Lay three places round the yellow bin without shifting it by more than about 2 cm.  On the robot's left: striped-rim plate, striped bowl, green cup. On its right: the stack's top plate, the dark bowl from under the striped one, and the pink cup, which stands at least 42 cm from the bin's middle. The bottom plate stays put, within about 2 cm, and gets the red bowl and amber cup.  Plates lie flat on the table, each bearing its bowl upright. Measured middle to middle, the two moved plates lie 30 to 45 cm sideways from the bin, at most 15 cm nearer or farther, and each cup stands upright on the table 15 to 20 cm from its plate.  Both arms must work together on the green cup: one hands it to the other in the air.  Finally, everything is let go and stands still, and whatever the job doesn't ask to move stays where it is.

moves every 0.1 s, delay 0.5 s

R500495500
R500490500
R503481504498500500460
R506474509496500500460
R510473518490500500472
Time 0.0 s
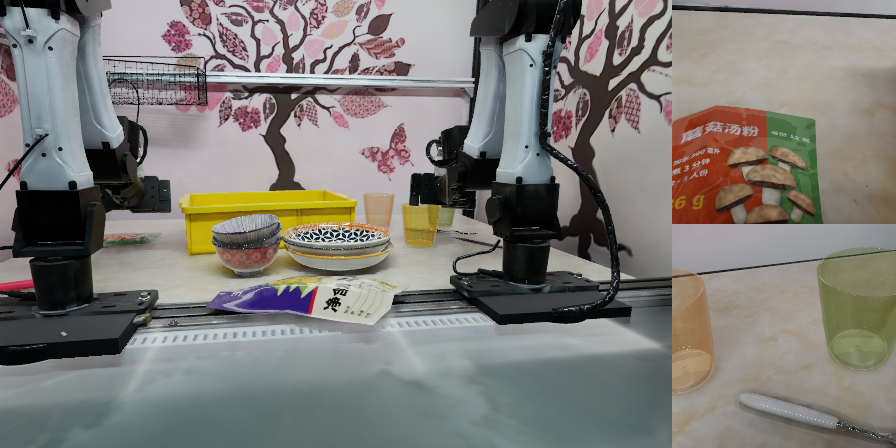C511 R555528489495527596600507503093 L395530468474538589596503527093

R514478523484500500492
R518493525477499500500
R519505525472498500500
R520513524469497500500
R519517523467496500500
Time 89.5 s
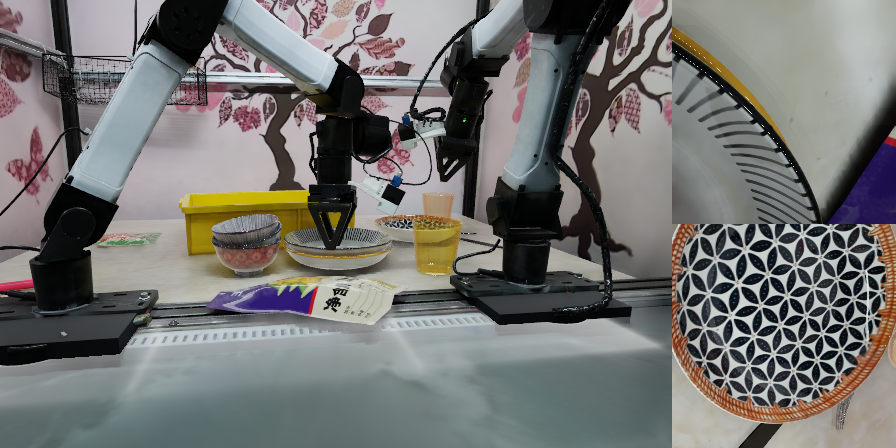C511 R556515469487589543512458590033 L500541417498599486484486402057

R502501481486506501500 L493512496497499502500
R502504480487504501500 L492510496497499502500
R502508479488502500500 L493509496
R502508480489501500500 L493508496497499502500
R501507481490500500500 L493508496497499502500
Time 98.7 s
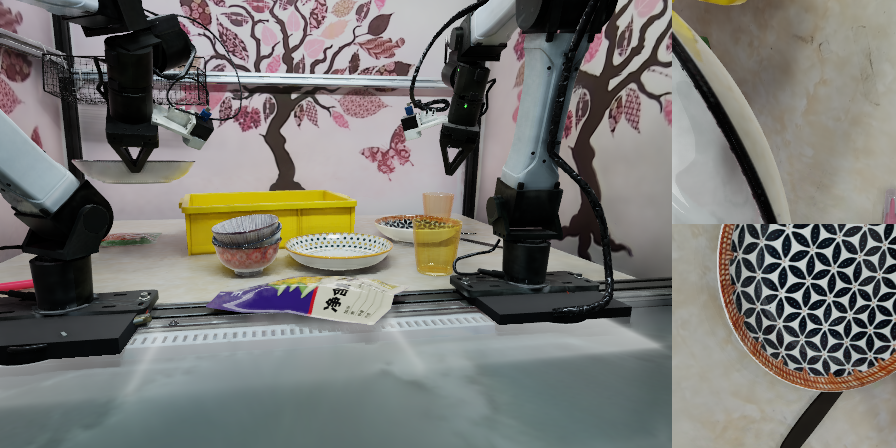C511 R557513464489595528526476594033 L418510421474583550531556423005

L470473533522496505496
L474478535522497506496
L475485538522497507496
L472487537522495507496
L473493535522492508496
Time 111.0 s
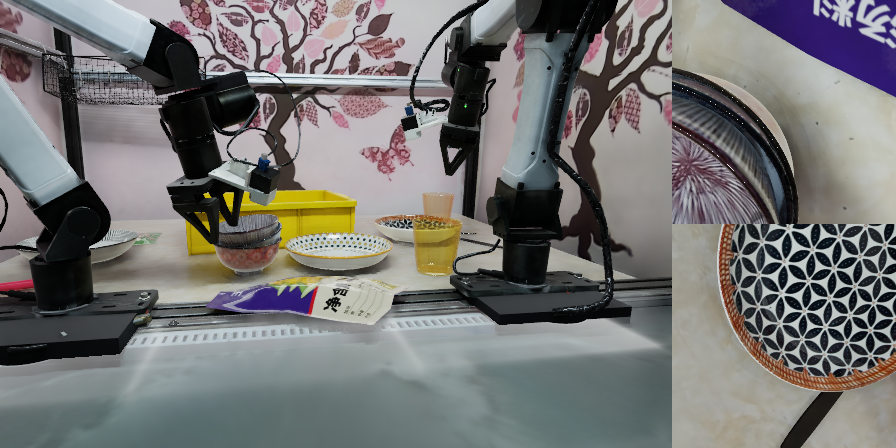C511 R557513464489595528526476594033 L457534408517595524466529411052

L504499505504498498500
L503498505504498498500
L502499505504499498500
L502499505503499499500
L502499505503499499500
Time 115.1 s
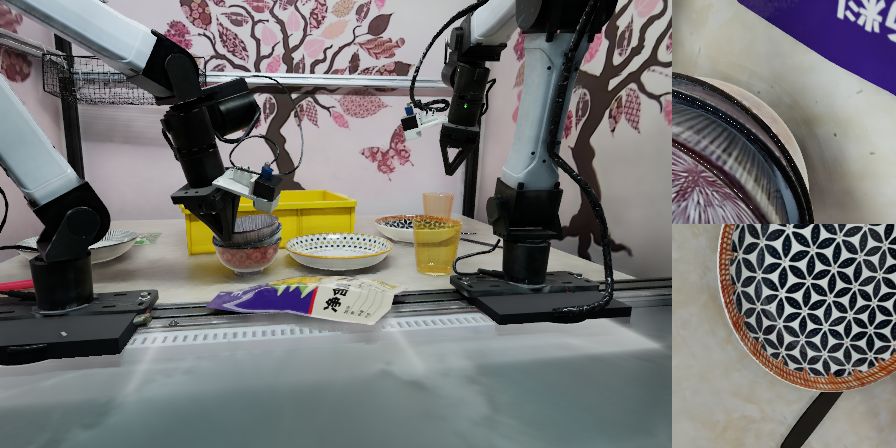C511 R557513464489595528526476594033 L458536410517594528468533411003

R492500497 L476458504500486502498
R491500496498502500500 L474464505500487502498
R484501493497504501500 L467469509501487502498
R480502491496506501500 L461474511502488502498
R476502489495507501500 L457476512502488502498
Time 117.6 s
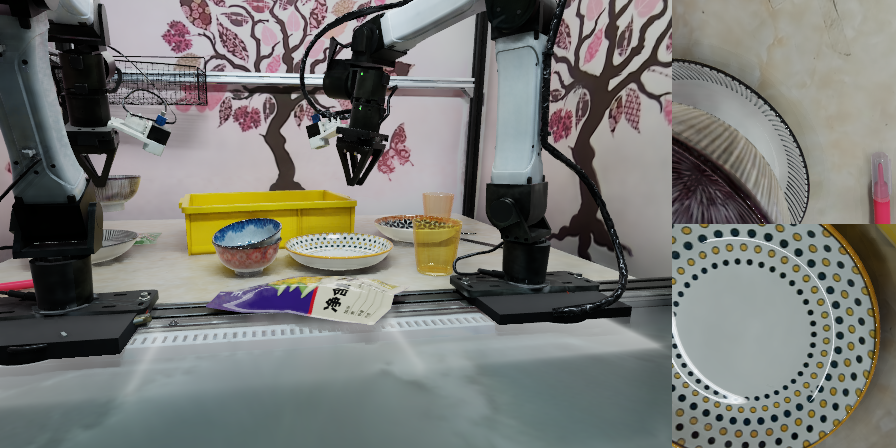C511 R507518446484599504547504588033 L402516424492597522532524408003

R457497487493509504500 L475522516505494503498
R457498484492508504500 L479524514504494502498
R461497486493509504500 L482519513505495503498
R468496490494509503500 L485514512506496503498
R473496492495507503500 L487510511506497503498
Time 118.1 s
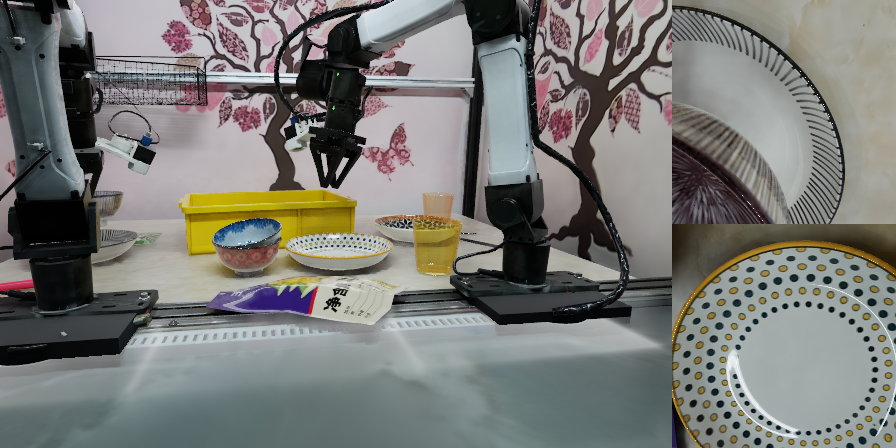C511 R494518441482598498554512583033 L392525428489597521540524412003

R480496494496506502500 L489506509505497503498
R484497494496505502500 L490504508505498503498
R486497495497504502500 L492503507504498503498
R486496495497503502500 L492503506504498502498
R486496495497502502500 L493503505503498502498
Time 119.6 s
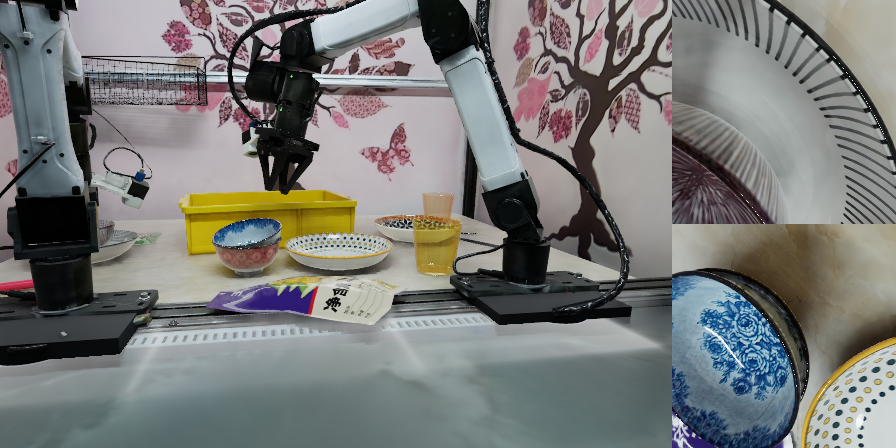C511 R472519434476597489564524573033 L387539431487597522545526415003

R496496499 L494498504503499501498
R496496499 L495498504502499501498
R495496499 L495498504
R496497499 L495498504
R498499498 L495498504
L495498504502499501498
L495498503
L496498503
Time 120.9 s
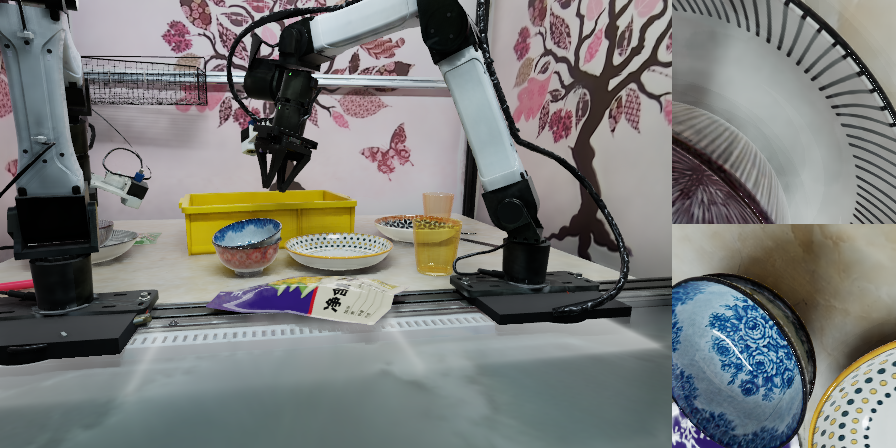C511 R471518434476596488564525572033 L386539432486596523546527415003

L498498502
L498498502
L499498502
L499498502
L500498502
R500502501501500499519 L500499502501500501540
R500503501503500497519 L500500502501500501540
R500507501506500493510 L500500500501500500528
R500509503509500490500 L502501498
R501512506513500486500 L503498496
R504515508516501483500 L503495495
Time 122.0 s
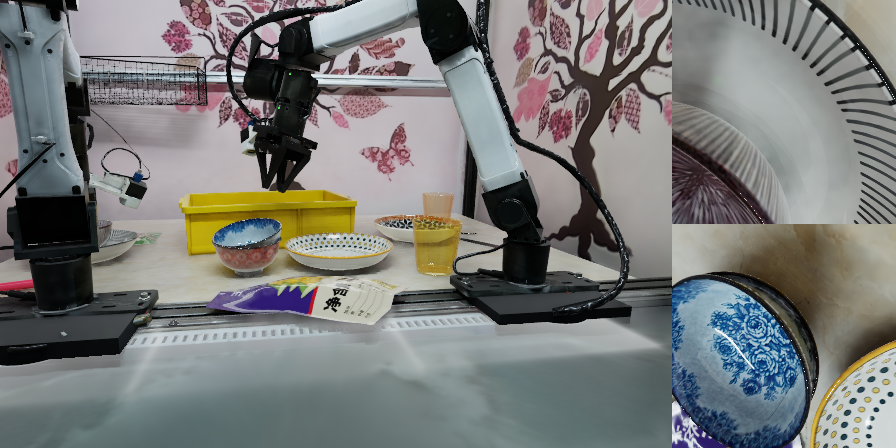C511 R471518433476596488564525572037 L385539432486596523546527416009

R506516510516501483500 L504487494
R508517510515502484500 L504478494
R509515511512502488500 L507467490499501500500
R508514511510502491500 L510460484
R506513510508502495500 L515460475500501500500
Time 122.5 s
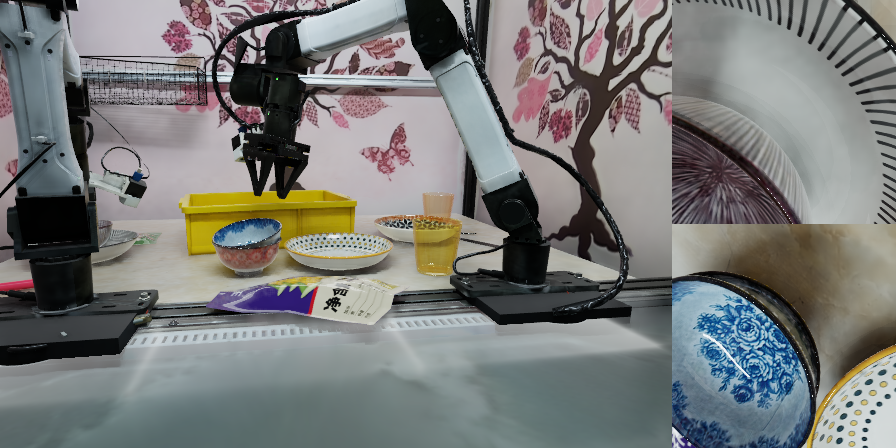C511 R469522432485599493565515575052 L385539433484595526546530417043

R506515508506501496500 L518462468500501500500
R505514507504501497500 L518473468
R505514506503501497500 L517477469498501500500
R503513506503501498500 L515482471498500500500
R504513506503501498500 L515484472498500500500
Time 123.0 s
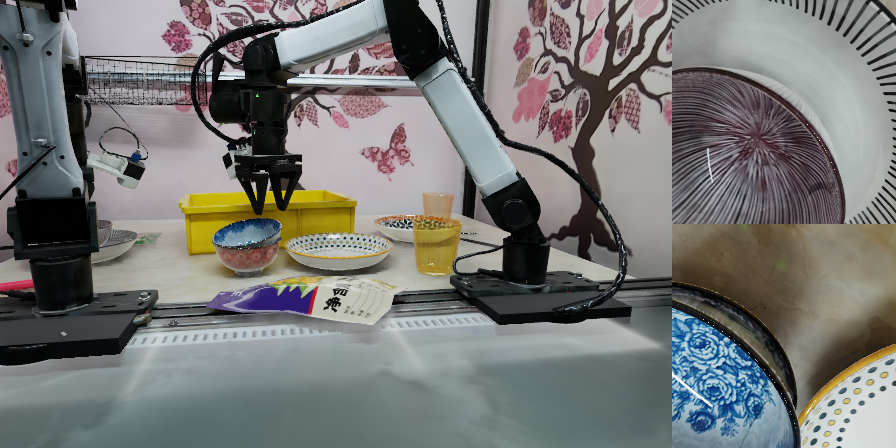C511 R469529432500600505565497576052 L384528434483594529546534418043

R505512506503501498500 L514485475499501500500
R504510505503501498500 L511490481
R505509506503501498500 L510492484498501500500
R504508506503500498500 L508493485
R505509505503500498500 L508493486
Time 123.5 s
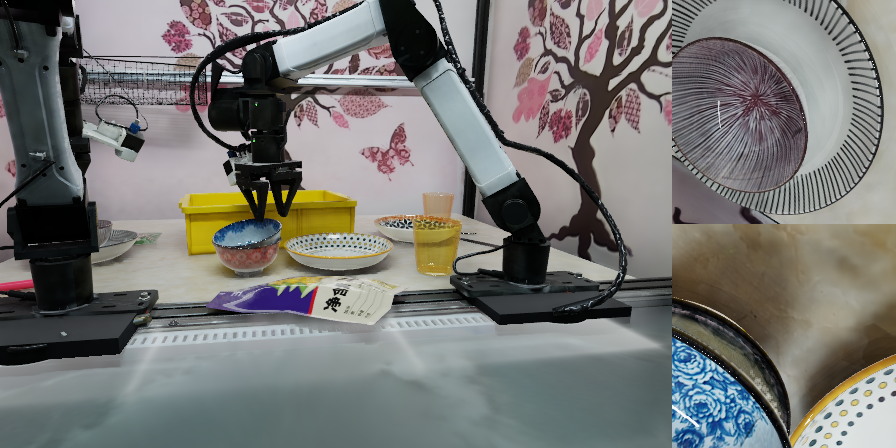C511 R470532433501600506566495575052 L389516426480592534545540420043

R505508505503500498500 L508492487499500500500
R506509505503500497500 L508492487
R505507505503500498500 L508493487499500500500
R505507505503500498500 L507494488
R506507505503500497500 L506496490
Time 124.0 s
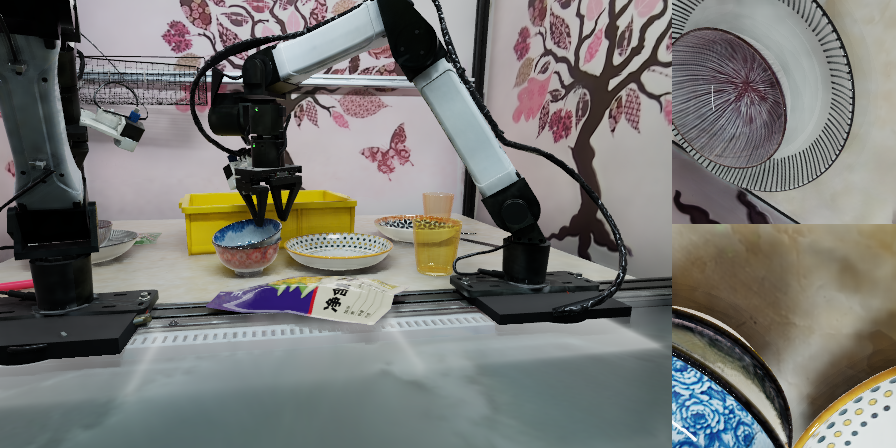C511 R469534433500600506566495575052 L391512421479591536544541420043

R505506505503500497500 L505498492
R505505505503500497500 L504499493
R505505505503500498500 L504499494
R505504505503500498500 L504499494
R505504505503500498500 L504499494
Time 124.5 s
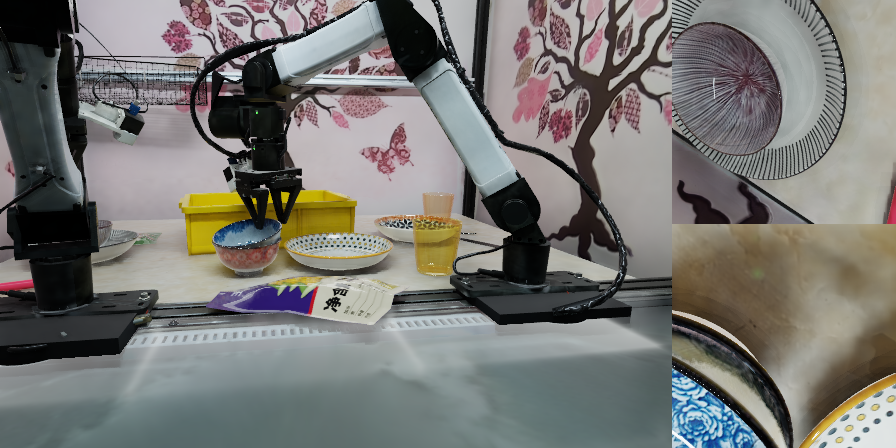C511 R469535433500600506566495575052 L392510418478590537544543421043

R505504505503500498500 L504499494
R506504505503500498500 L504499495
R506504505503500498500 L504499495
R506504505503500498500 L504499494
R505503505503500498500 L504499495
R505503505503500498500 L504499494
R505503505503500498500 L504499494
R505503505503500498500 L504499495
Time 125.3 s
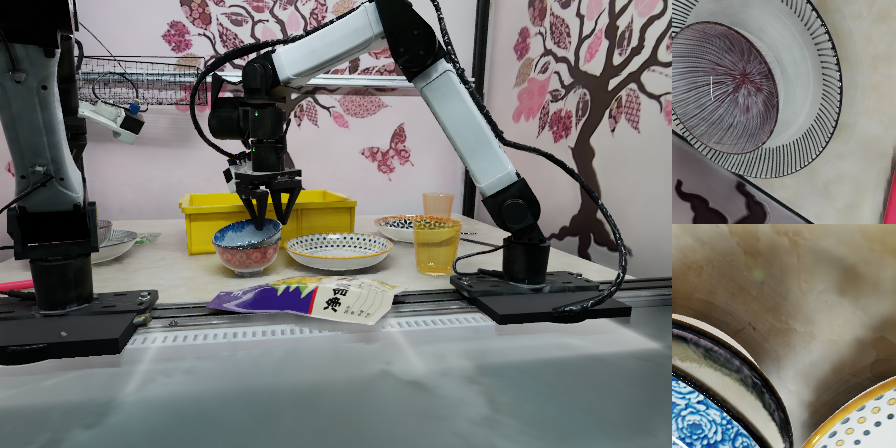C511 R469536433500600506566495575052 L392510418478590537544543421043

R506503505503500498500 L504499495
R505502504503500498500 L504499494
R504501503 L504499495
R502499503 L504499495
R502499502 L504499495
R502499502 L504499495
R502499502 L504499494
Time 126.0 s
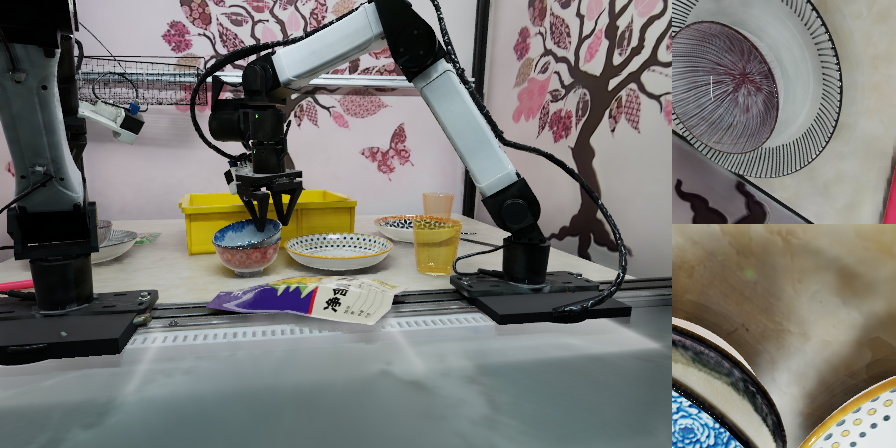C511 R470536434502600507566493575052 L392510418478590537544543421043

R502500501 L504499495
R502500501 L503499497
R501499501 L502499498
R500498501 L502499498
R500498501 L502499498
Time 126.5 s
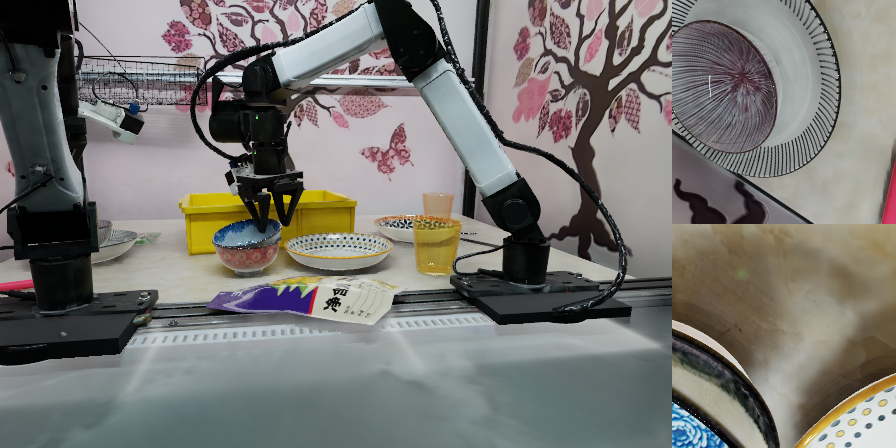C511 R470537434502600508566492575052 L392510418478591536545542421043

R500498501 L502500498
R500498501 L502500499
R500498501500500500460 L502500499
R500498501500500500460 L502500499
R500498501500500500467 L502500499
R500498501500500500487 L502500499
R501499501501500500494 L501500499
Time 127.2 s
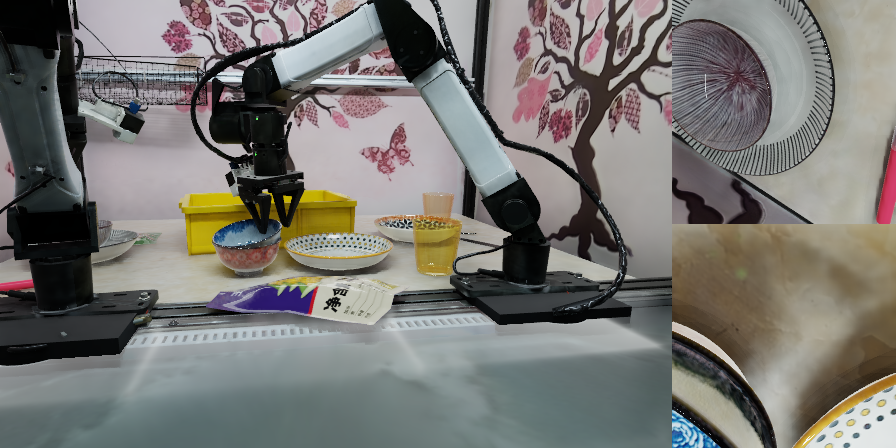C511 R471537434503600509566492575052 L393509417478591536545542421043

R503500502501500499494
R503500502501500499494
R503500502
R503500501
R503500501
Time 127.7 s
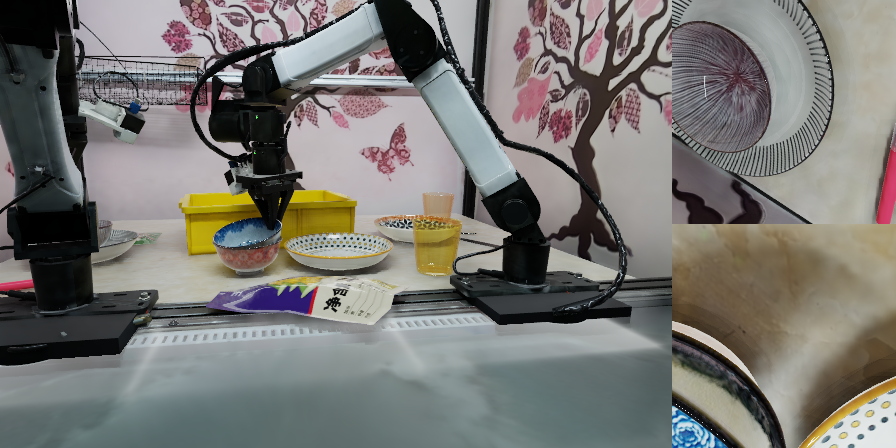C511 R470537434501600508566493575007 L393509417478591535544541421043

R503500501
R503500502
R503500502
R503500502
R503500502
R503496501
R503492501
R503479501
R503466501500501500494
R506454504501502501495
R510450504499503503500
R510453504499503504500
R518453510499504505500
R524450513498504507496
R524451513498504509496
R527454516499503509496
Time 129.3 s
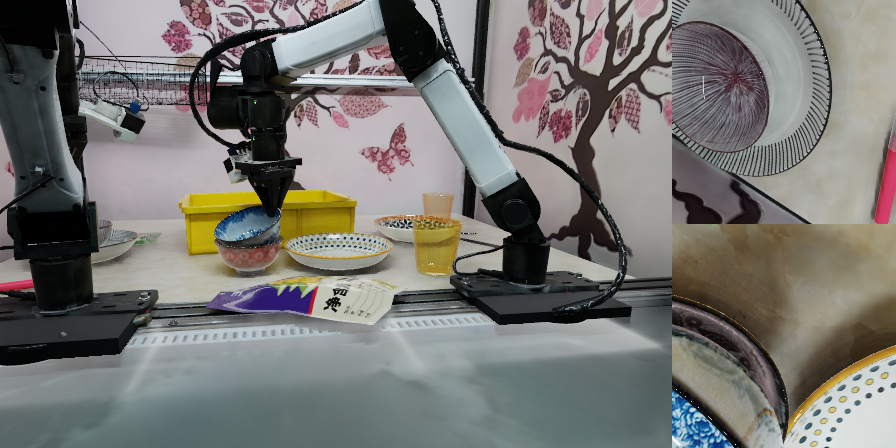C511 R470530434503600508566492575005 L393509417479591535544541420043

R529461516499501509496
R533468517498501508496
R526476511497500506496
R526478511498500506496
R526478512498499507496
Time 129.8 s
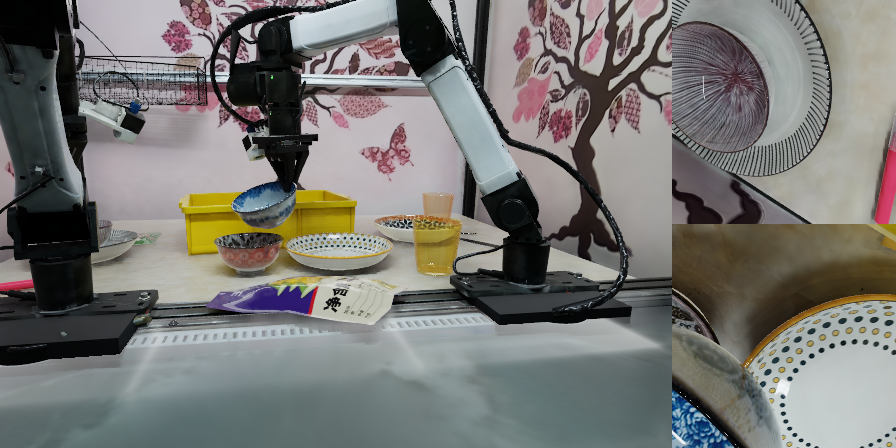C511 R478519440502600507571493570005 L393509417479591535544541420043

R532475514498499508496
R525475512500499508496
R525475512501499508496
R526477512501499508496
R530477514501499509496
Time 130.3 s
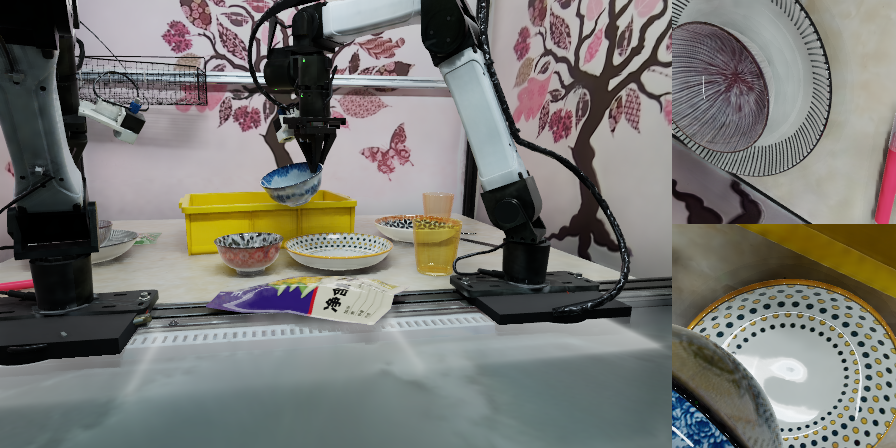C511 R490512449499600506574496567005 L393509417479591535544541420043

R525479511501500508496
R525480512502499508496
R525483513501498508496
R529484516501499508496
R522485512501499508496
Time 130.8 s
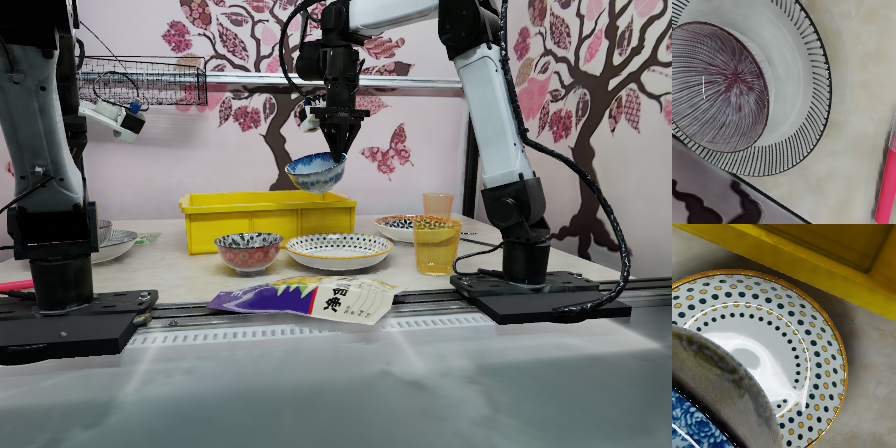C511 R501507456495600506576499565005 L393509417479591535544541420043

R522488511501499507496 L504500499
R522492511500498507496 L508501499500501500500
R527495514499498507496 L512502498
R520494511500499506496 L509503498
R519498512499498506496 L514507496498499498500
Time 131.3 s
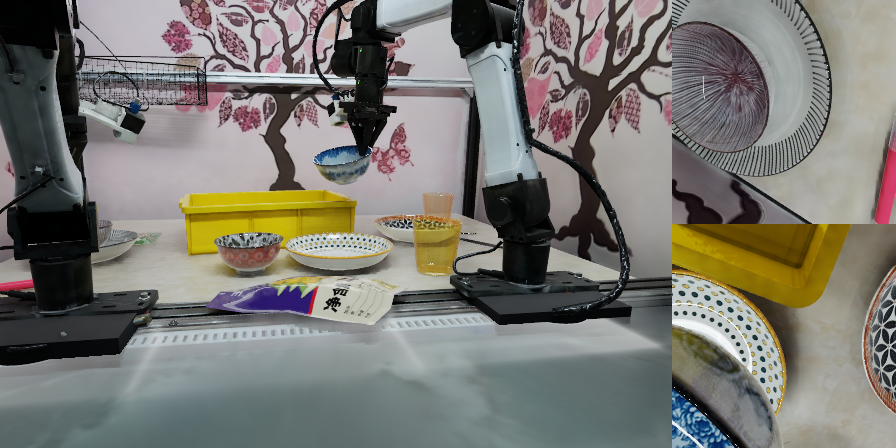C511 R515504465492599507579502561005 L393509417479591535544541420043

R518502513498498506496 L520510495497499497500
R523507517497499506496 L528512494497500497500
R520507516497500505496 L521512492497498497500
R518508517497499505496 L524515490495496497500
R518506519498498506496 L529517490495496497500
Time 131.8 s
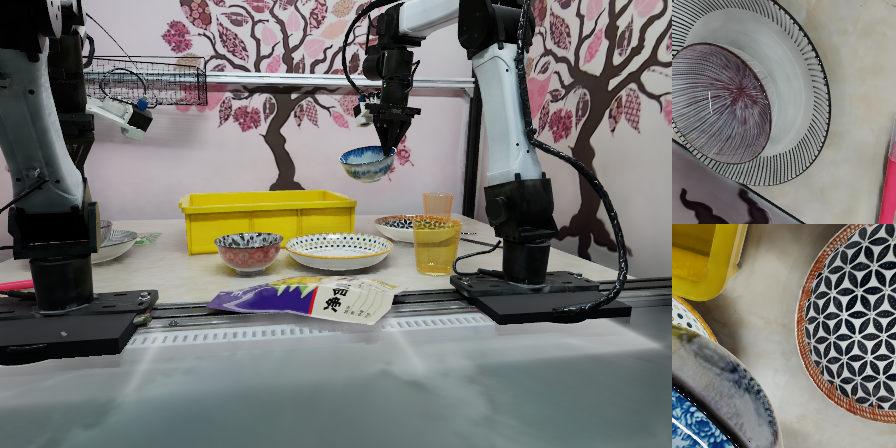C511 R527504472491599507581503558005 L397508417479590538541543420043

R522506523498499506496 L538519490494498497500
R517502519500499506496 L525517490495495498500
R518502519500499506496 L522515490496493498500
R518503519501499507496 L525515491496493498500
R522505524501500507496 L535517491495496498500
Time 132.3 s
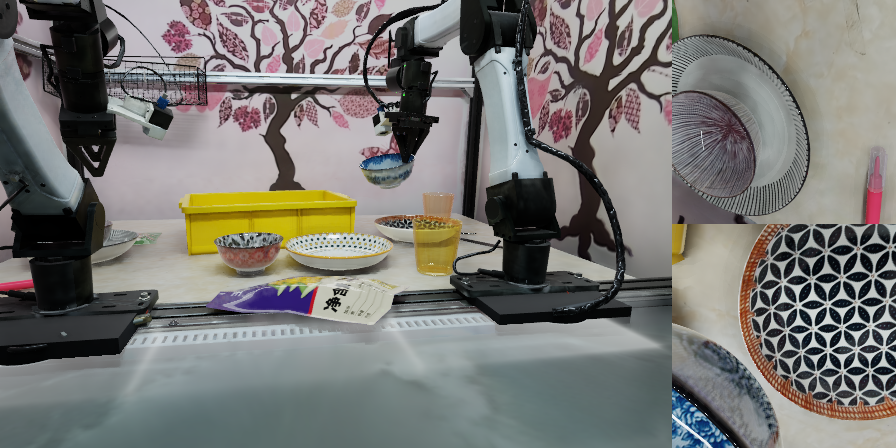C511 R538509478491600502583506556005 L408509417485591539537542417043

R517503519501500507496 L523516493495494499500
R514507518501500506496 L522516494495493500500
R510510516500499507496 L524515495496493500500
R511514518499500508496 L535515494497497500500
R507510516500500507496 L524512496498495500500
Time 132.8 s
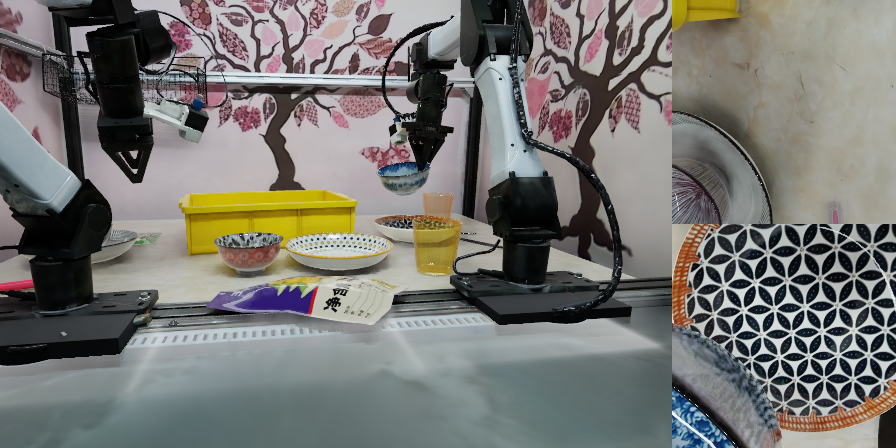C511 R549514486490599499584509554005 L424511415493592539534539414043

R505514513499501507496 L525510499500494500500
R499516510499500507496 L529508501501495499500
R498522509497501508496 L539508501501497498500
R496517507498500507496 L529505504502496498500
R497517505498501507496 L528504505502496497500
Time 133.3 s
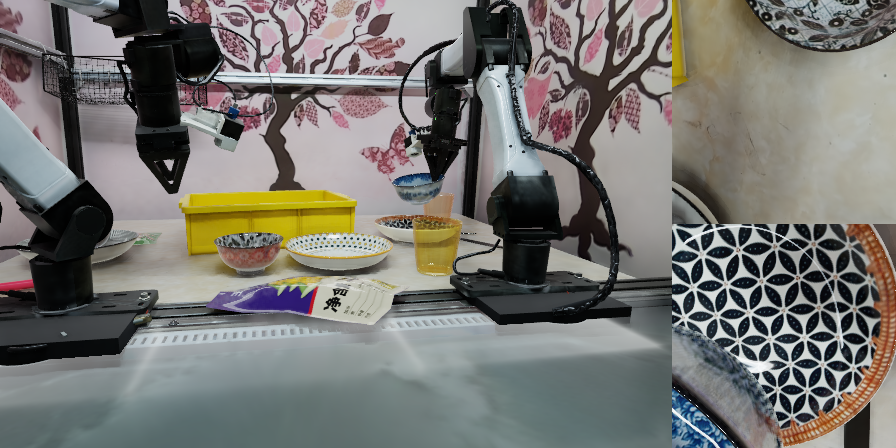C511 R558521492488599496585512550005 L438516412496595532531531410043

R495515503499501506496 L527503504502497497500
R493516501499501507496 L529504502502499498500
R493518499498501507496 L527505502
R493514499498501506496 L519504502502498499500
R494509500499501506496 L515504503501498499500
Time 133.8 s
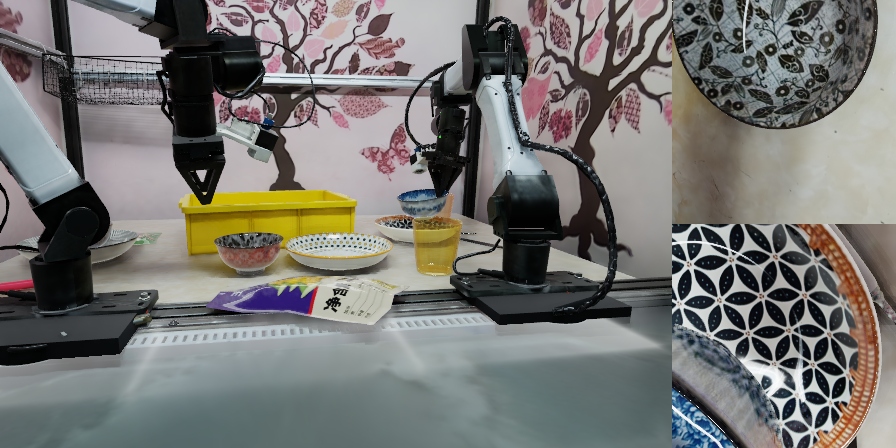C511 R561530496487599492586516548005 L450519410497596529531528409043

R494506499499501506496 L512503503
R494505498499501506496 L511503503
R494505497499501506496 L511503502
R494505497498501506496 L511504501501499500500
R494505498499501506496 L510504501
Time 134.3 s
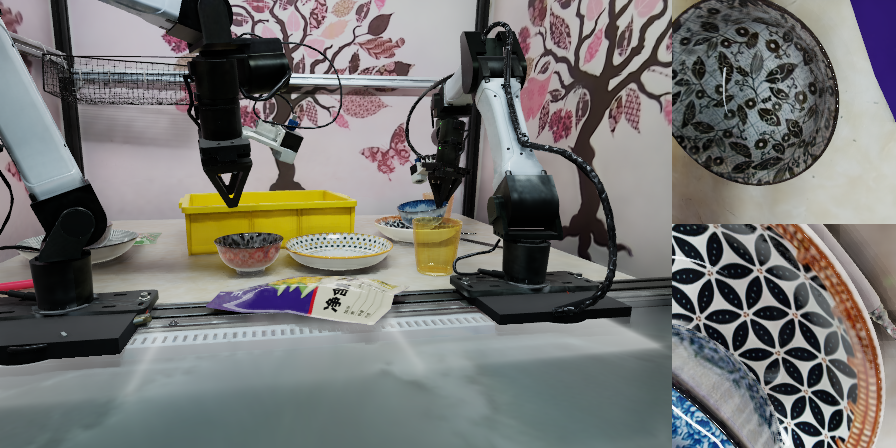C511 R561536496486599491586517548005 L460520410500596529530527409043

R494504498499501506496 L510504501
R494503498499501506496 L507503502
R494502497498501506496 L505503502
R494501497498501506496 L502502502
R494500497498501506496 L501502502
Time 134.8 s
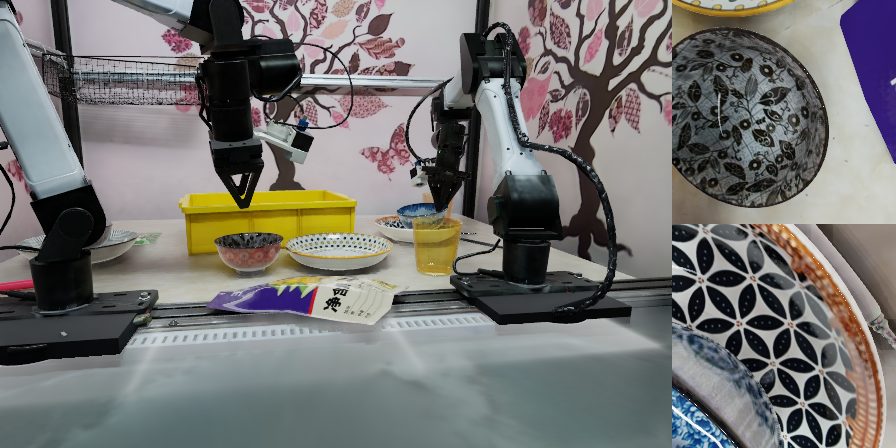C511 R561538496486599491586517548005 L464521410501596529531527409043

R494500497498501506496 L501503502
R494499497499501506496 L500503502
R494499497499501506496 L500503502
R494499497499501506496 L500503501
R494499497498501506496 L500503501
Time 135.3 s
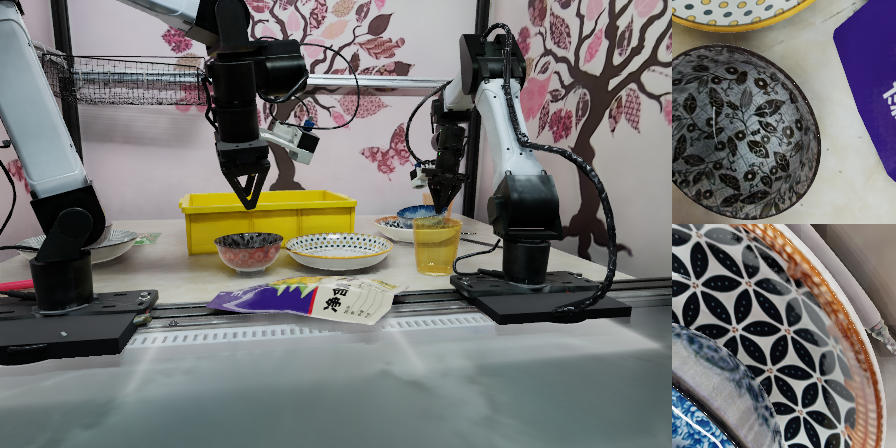C511 R561539497486599491586517548005 L466521410502596529531527409043

R494499497499501506496 L500503502
R495499497499500505496 L500503502
R495499497499500504496 L500503502
R495498497499500504496 L500503501
R495498498499500504496 L500503502
R495498498499500504496 L500503501
R495498498499500504496 L500502501
R495498498499500504496 L500502501
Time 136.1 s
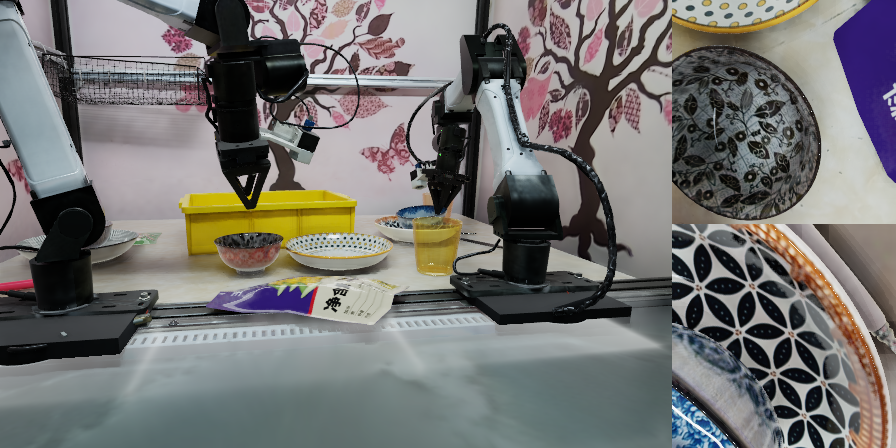C511 R561540497484598491586518547005 L466521410502596529531527409043

R495498498499500504496 L500502502
R496498497499500503496 L499502502
R498498498 L499502502
R499499498 L499502502
R500499498 L499502502
R500499498 L499502502
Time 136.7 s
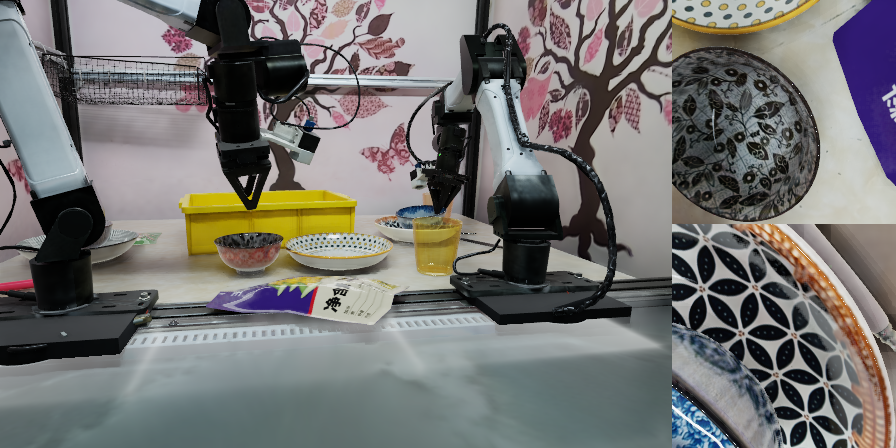C511 R560540497483598491586519547005 L467521410502596529531527409043

R500499498 L499502501
R500499498 L499502501
R500499498
R500499498
R500499498
hold
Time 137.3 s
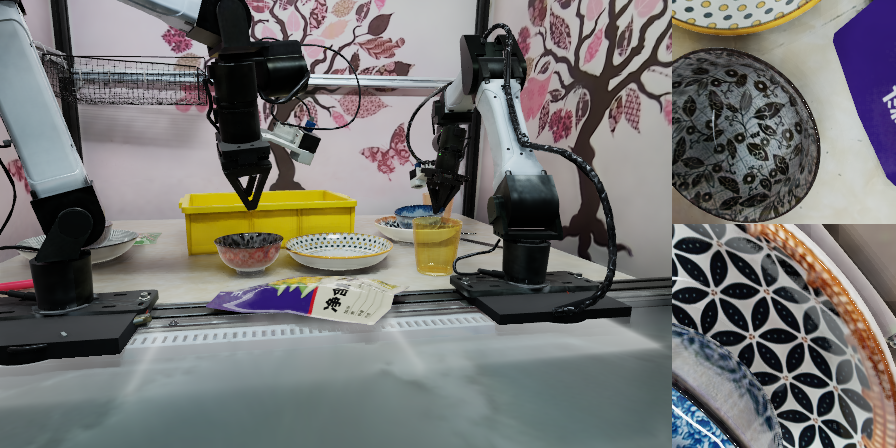C511 R560539497481598491586521547005 L467521410502596529531527409043

hold
hold
hold
hold
R499501500
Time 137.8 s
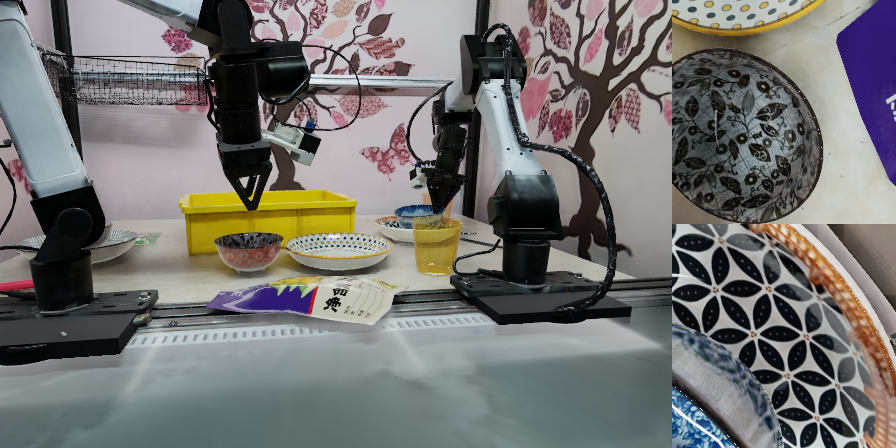C511 R560539496481598491586521547005 L467521410501596529532527409043

R498503500
R498503500500500500540
R498503500500500500540
R499503501500500499527
R500503501
R501503501
R501503501
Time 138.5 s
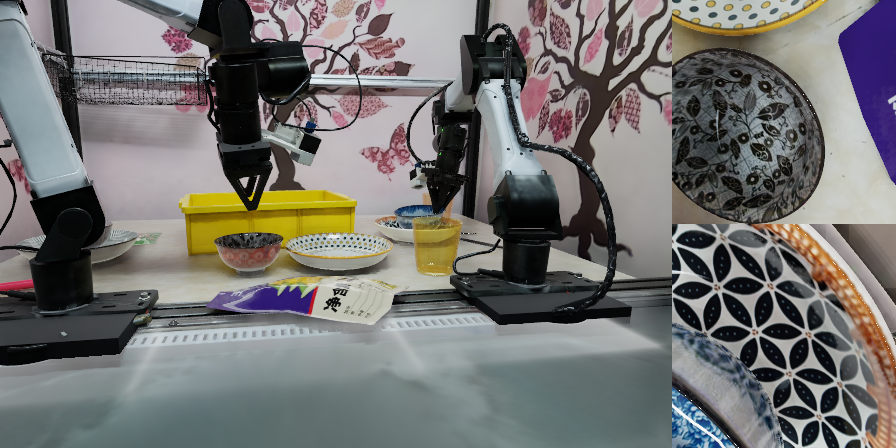C511 R559539496481598490586522547011 L467521411501595530532528409043

R501503501
R501503501
R501503501
R501500501 L500506501499500501508
R501497501 L501512502498500502508
R501489502 L502523503497499504505
R501482503 L502530504497498505500
R502470502503500498500 L503532505497498505500
R502464498503500498500 L504531505498498504500
R502457491505500498500 L504524505
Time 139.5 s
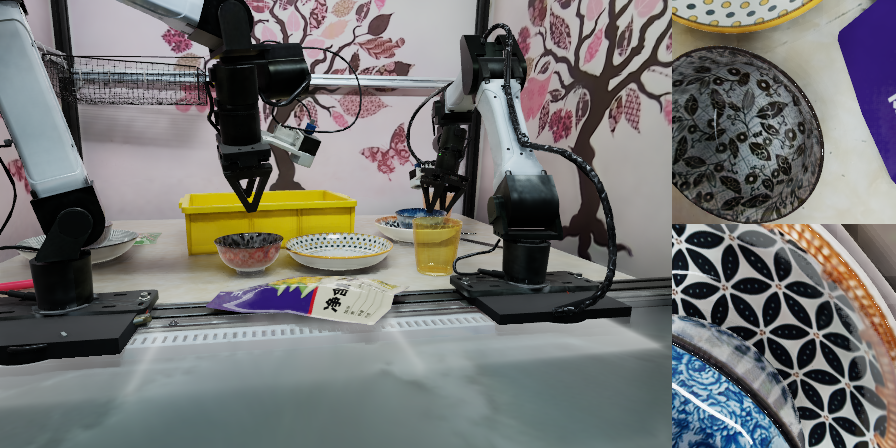C511 R559539495479597489585523547043 L467522410500596529532528409049

R503449489508500498500 L504518504
R503453490509500498500 L502511504
R503459489508500498500 L503508504
R503469489507500498500 L501507503
R503476489506500498500 L500507502
